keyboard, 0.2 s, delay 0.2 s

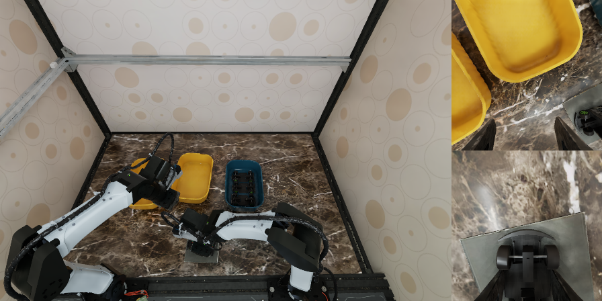R -83 848 261, -27 96 6, 23 0 97, 49. L -197 733 394, 18 92 34, 88 0 -48, 62. Camera 866, 1 76 65, 100 -2 0

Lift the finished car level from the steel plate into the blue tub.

R> d2 r25 x5
